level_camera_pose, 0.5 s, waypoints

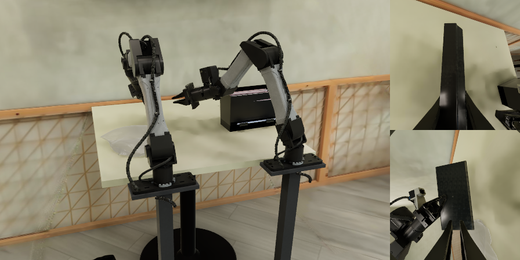R -84 480 1528, -90 31 32, 29 95 -11, 15. L -206 478 1562, 20 74 64, 91 -38 16, 30. Camera 613, 0 37 93, 100 0 0
R479620632410531532529595489015 L449620641520574564591462516030

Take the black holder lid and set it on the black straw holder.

R494602625403509524508600496037 L459600633556539573553415505000
